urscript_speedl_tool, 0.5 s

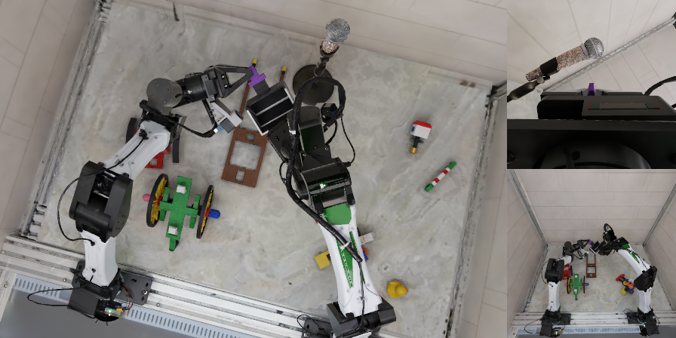R 51 879 201, -33 78 53, -51 -62 60, 25. L -13 875 328, 96 -18 22, -5 -87 -49, 9. Camera 1139, 0 99 13, 100 0 0

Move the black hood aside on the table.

speedl(in_tool([0.000, 0.000, 0.000, 0.00, 0.00, 0.00]), a=5) # right
rq_move(188) # right
speedl(in_tool([0.000, 0.000, 0.000, 0.00, 0.00, 0.00]), a=5) # left
rq_move(255) # left
